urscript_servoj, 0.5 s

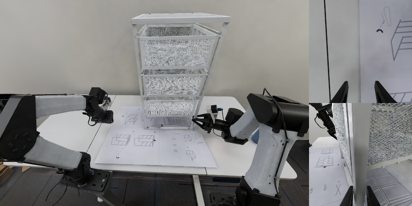R joints -4 119 36 69 -80 -14, 349 -164 97, 23 97 -4, 97 -23 0, 22. L joints 4 76 40 -32 0 -1, 282 332 67, 39 3 -92, 9 -100 0, 43. Camera -117 -25 582, 75 14 -64, 17 -99 -2
servoj([-0.0632, 2.0827, 0.6320, 1.1967, -1.3932, -0.2509]) # right
rq_move(195) # right
servoj([0.0782, 1.3206, 0.7013, -0.5564, -0.0009, -0.0190]) # left
rq_move(140) # left

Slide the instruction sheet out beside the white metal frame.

servoj([-0.0612, 2.0874, 0.6199, 1.2115, -1.3735, -0.2393]) # right
rq_move(255) # right
rq_move(142) # left
